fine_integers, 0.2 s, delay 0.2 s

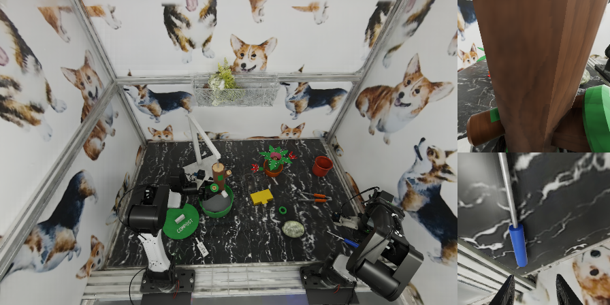R 132 -463 65, -3 -19 -98, 85 -53 7, 42. L 341 113 131, 13 -99 -7, -99 -13 1, 51. Camera -129 70 893, 66 -1 -75, -2 -100 -1
13247,-46331,6482,26110,14407,-1840,4167,34074,11292,13106,13666,-11869,12519,5080

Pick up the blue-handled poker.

11716,-45672,6307,26442,14923,-2553,4154,34016,11287,13106,13661,-11863,12495,4161
